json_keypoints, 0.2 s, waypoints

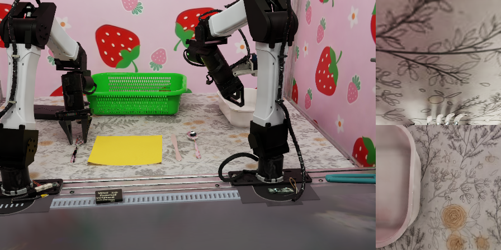R 284 -280 122, 20 -53 -82, -98 -10 -18, 43. L 266 205 16, -30 -6 -95, -2 -100 7, 38. Camera -891 -11 514, 92 -9 -37, -10 -100 0
{"right": {"points": [259.7, -216.7, 220.9, 314.6, -277.3, 127.6, 252.9, -283.3, 116.4]}, "left": {"points": [302.2, 211.8, 130.0, 265.9, 175.4, 17.8, 266.9, 233.7, 13.7]}}

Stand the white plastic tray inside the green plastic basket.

{"right": {"points": [286.5, -239.0, 214.1, 339.5, -300.4, 120.2, 277.6, -306.5, 110.4]}, "left": {"points": [292.5, 216.9, 166.6, 257.4, 177.3, 55.0, 257.5, 235.7, 49.6]}}
